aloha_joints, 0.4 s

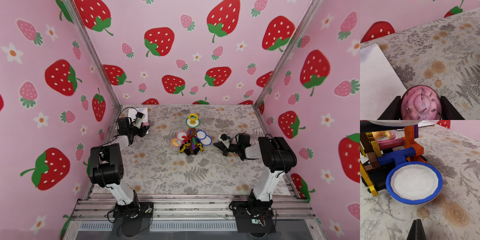R joints 0 110 36 31 -56 -39, 361 -171 32, 42 82 -38, 89 -45 2, 0. L joints 10 100 55 8 33 22, 461 293 119, 75 -42 -50, -49 -87 0, 51. Camera -118 62 886, 63 0 -78, -1 -100 -1
[0.177, 1.740, 0.962, 0.136, 0.579, 0.388, 0.53, -0.005, 1.925, 0.636, 0.543, -0.983, -0.680, 0.00]

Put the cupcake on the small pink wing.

[0.084, 1.661, 0.996, -0.085, 0.738, 0.543, 0.49, -0.005, 1.925, 0.636, 0.543, -0.983, -0.680, 0.00]
